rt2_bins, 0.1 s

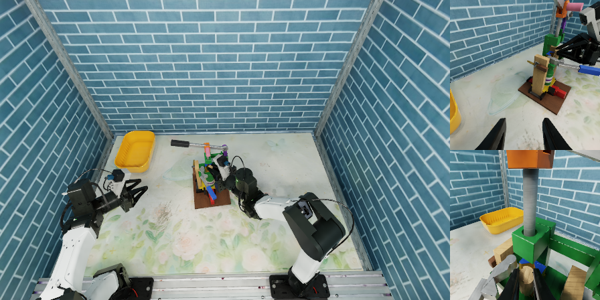R 381 -2 191, 70 71 -12, 71 -70 2, 16. L 288 246 225, 68 -68 -27, -70 -71 1, 40. Camera -126 -45 914, 64 -1 -77, -2 -100 0

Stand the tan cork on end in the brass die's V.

0 129 129 128 128 128 128 215 128 128 128 128 128 128 141
